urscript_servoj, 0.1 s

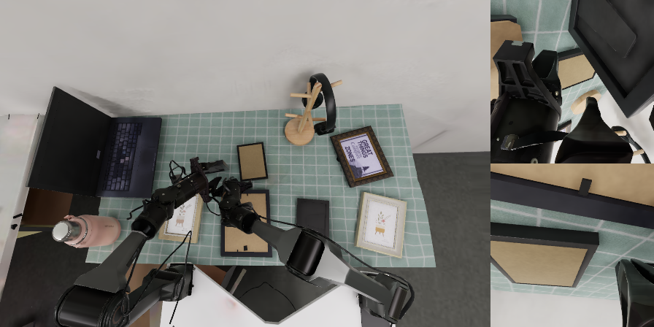R joints 65 138 -100 -50 40 -96, 329 142 35, 60 10 -79, -25 97 -6, 0. L joints -8 83 -35 -79 20 -32, 334 185 152, 57 -42 -71, 82 23 53, 48. Camera 153 8 893, 27 10 -96, 4 -100 -9
servoj([1.1319, 2.4117, -1.7377, -0.8663, 0.6957, -1.6799]) # right
rq_move(255) # right
servoj([-0.1399, 1.4532, -0.6153, -1.3738, 0.3482, -0.5599]) # left
rq_move(131) # left

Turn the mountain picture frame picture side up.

servoj([-0.1395, 1.4541, -0.6136, -1.3793, 0.3511, -0.5494]) # left
rq_move(133) # left
